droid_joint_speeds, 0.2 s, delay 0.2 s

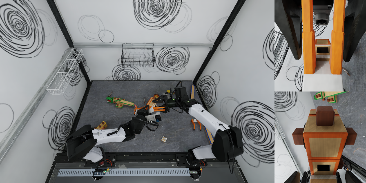R joints 17 82 61 -24 -55 66, 297 -66 228, 14 91 -40, -31 -34 -89, 63. L joints -62 83 39 35 -35 58, 277 -20 216, 88 -46 -13, -31 -34 -89, 32. Camera -126 65 886, 64 -1 -77, 0 -100 1

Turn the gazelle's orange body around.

[-0.24, -0.09, 0.09, -0.64, -0.20, -0.51, 0.30, 0.00, 0.00, 0.00, 0.00, 0.00, 0.00, 0.81]
